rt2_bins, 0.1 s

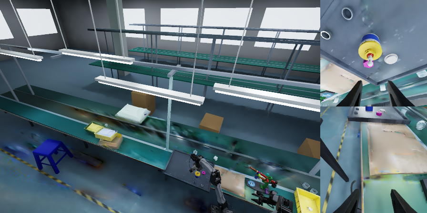R 223 -105 75, 27 83 -49, 96 -24 14, 53. L 328 490 158, 24 -14 -96, 69 72 6, 43. Camera -861 589 1754, 80 25 -54, 30 -95 0

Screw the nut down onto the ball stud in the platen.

0 128 128 128 128 128 128 105 132 125 125 132 128 114 56
